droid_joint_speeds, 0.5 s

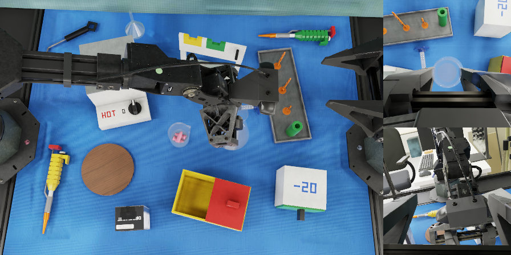R joints -3 -62 62 14 -6 -3, 23 -197 371, 8 99 10, 98 -6 -19, 67. L joints 6 22 -5 -7 44 10, 39 -92 142, -3 -49 -87, -100 1 3, 35. Camera -180 4 819, 27 0 -96, 3 -100 1

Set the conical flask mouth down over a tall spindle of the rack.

[0.03, 0.03, 0.31, 0.48, -0.35, -0.09, 0.01, 0.19, -0.04, -0.26, -0.51, 0.18, 0.22, 1.00]
